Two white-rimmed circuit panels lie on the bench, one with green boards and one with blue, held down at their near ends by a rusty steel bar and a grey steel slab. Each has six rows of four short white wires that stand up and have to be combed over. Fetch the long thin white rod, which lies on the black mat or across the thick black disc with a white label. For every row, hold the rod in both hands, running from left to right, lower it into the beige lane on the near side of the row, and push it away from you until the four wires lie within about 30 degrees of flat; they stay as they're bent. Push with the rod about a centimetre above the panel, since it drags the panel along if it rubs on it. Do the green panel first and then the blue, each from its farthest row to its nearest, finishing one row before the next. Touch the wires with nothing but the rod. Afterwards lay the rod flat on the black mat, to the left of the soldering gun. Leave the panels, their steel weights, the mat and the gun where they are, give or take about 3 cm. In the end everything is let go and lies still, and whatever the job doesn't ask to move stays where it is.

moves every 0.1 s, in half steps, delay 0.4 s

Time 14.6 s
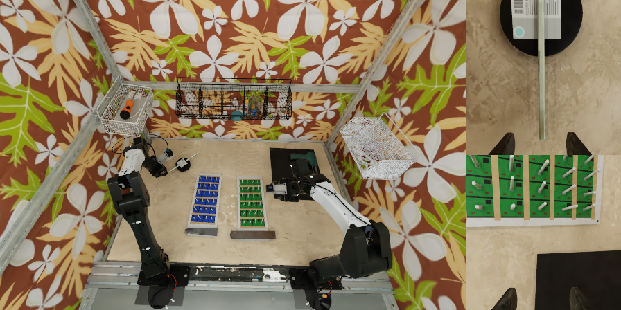C552 R555700354465589529499469595045 L408716392524594524569501427045

L499518494497496498494
L499516494
L499516494
L499516494
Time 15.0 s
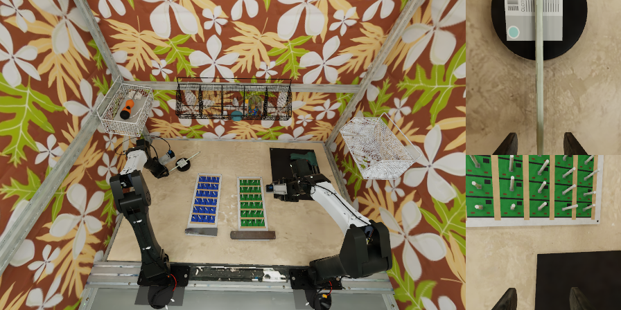C552 R555700354465589529499468595045 L409720392524594523568500427035

L499514494498498499490
L501510496498498499490
L501504498500500500494
hold
hold
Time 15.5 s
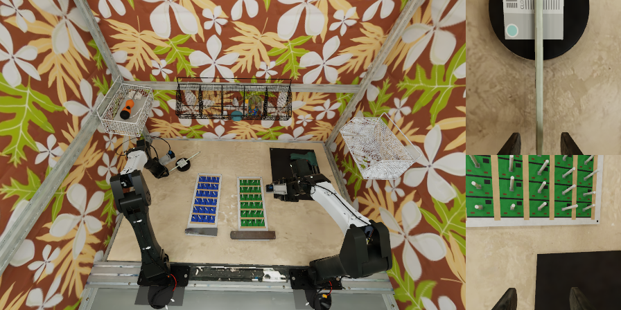C552 R555700354465589529499468595045 L409721392524594523569500427032

hold
L500498500500500500492
L500498500500500500492
L500498500500500500495
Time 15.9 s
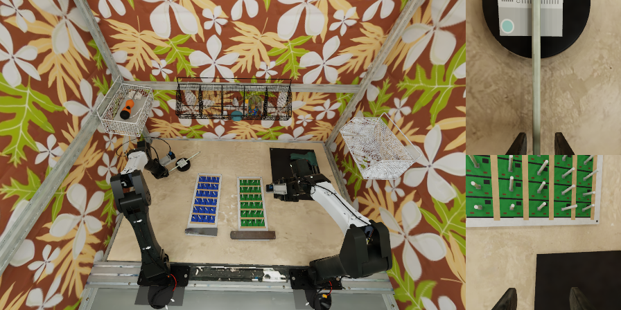C552 R555700354465589529499468595045 L410722392524594522569499428025

hold
hold
hold
L500498500500500500484
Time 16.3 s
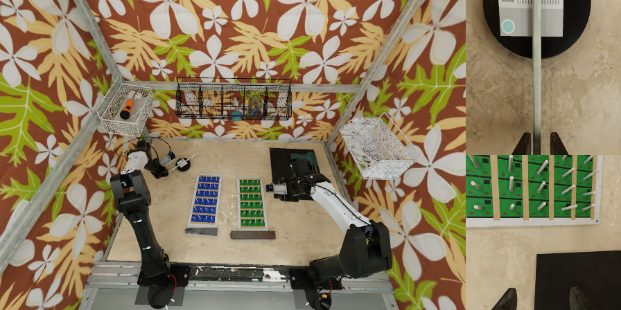C552 R555700354465589529499468595045 L409722392524594522569499428017

L500498500500500500484
L500498500500500500495
hold
hold
L506452499502500501496
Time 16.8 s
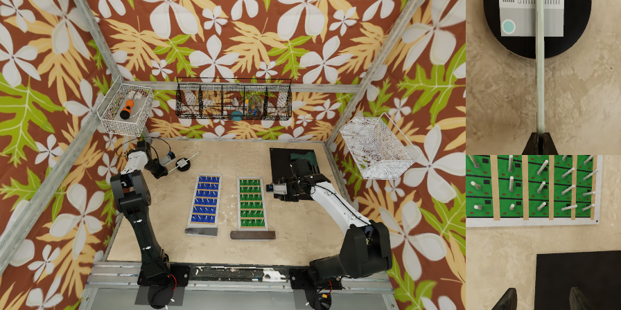C552 R555700354465589529499468595045 L409722392524594522569499428005

L510408497505498504496
L532396494506500505496
L556396491511504506496
L552416491511504506496
L562436491514512505496
L563456489514518508496
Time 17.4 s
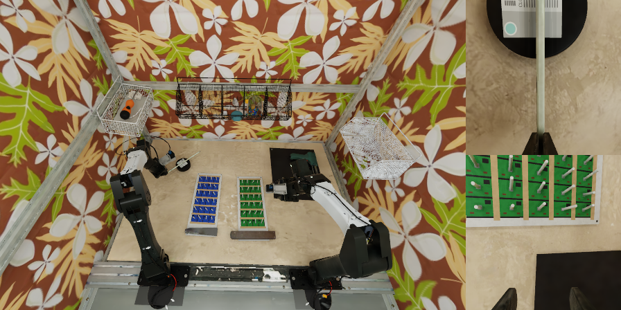C552 R555700354465589529499468595045 L410719391524595521570498428005

L567464490516522509496
L573456499524526511496
L581450505529528511496
L578448505530528510496
